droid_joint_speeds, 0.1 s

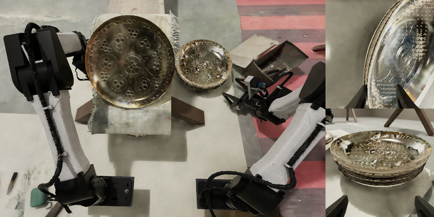R joints -35 154 64 39 -78 -51, 411 -284 51, 66 73 -16, 74 -67 1, 94. L joints 14 151 107 -72 28 52, 378 214 65, -26 -56 -79, -43 -66 61, 42. Camera 58 1 699, 36 2 -93, 2 -100 -1

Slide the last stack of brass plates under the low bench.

[0.00, 0.00, 0.00, 0.00, 0.00, 0.00, 0.00, 0.56, 0.11, 0.42, -0.14, 0.47, -0.78, 0.55]
